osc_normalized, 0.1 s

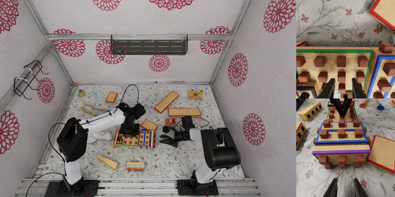R 247 -135 45, 9 86 -49, 99 -10 0, 27. L 257 43 74, 1 -1 -100, -7 -100 1, 28. Camera -130 -65 890, 63 1 -77, 0 -100 -1

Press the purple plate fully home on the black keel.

[0.003, 0.009, -0.012, -0.001, 0.000, -0.007, 0.41, 0.000, 0.000, 0.000, 0.000, 0.000, 0.000, 0.40]
